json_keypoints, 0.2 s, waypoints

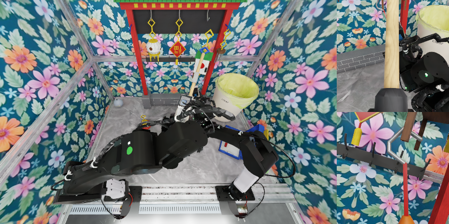R 480 -97 352, 94 4 33, -6 -95 30, 18. L 200 3 465, 89 -33 -32, -35 -94 1, 24. Camera -46 62 799, 62 0 -78, 0 -100 0
{"right": {"points": [366.8, -101.7, 312.3, 481.1, -78.6, 346.3, 478.8, -114.6, 357.5]}, "left": {"points": [93.1, 42.8, 503.4, 192.2, -17.4, 465.5, 207.4, 23.7, 465.1]}}

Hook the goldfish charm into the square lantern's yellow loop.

{"right": {"points": [355.3, -114.1, 318.7, 468.4, -99.0, 357.0, 467.3, -118.1, 362.8]}, "left": {"points": [93.1, 41.4, 503.2, 196.4, -7.2, 464.8, 203.3, 11.5, 464.9]}}
